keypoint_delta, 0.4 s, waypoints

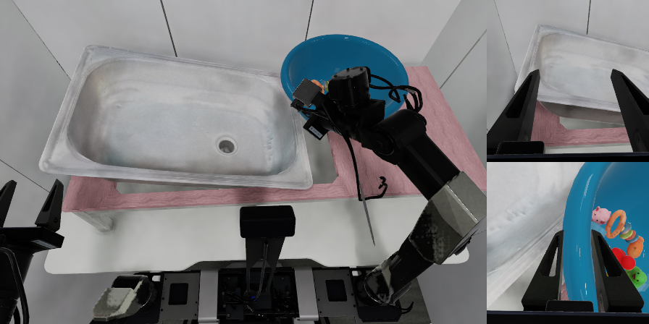R 142 499 445, -33 56 76, 60 -50 63, 27. L -315 357 171, -1 0 100, 100 0 1, 67. Camera 804, -2 86 51, 100 3 0

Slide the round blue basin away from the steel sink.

R510500500516487517484514484 L500500500496500500505500500
